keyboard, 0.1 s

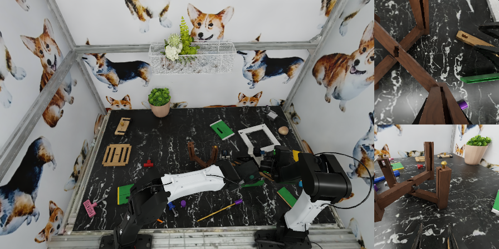R 230 803 446, -94 18 31, 31 1 95, 34. L 147 770 350, 8 88 47, 100 -9 -1, 26. Camera 891, -1 76 64, 100 1 0

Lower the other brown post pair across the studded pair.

L> f2 x26
